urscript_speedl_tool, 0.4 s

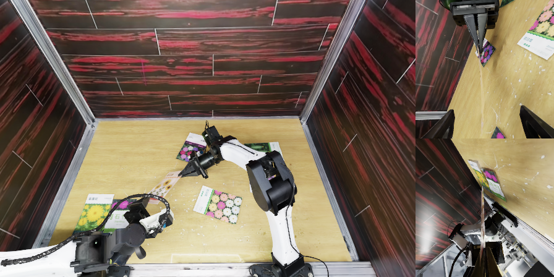R -107 736 427, -87 34 -35, 47 76 -44, 3. L -185 713 297, 30 36 88, 42 78 -46, 77. Camera 883, -1 77 63, 100 1 0

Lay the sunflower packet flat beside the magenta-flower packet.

speedl(in_tool([-0.004, 0.004, -0.001, 0.01, -0.04, 0.05]), a=5) # right
rq_move(255) # right
speedl(in_tool([0.002, 0.000, 0.029, 0.01, 0.00, -0.01]), a=5) # left
rq_move(46) # left
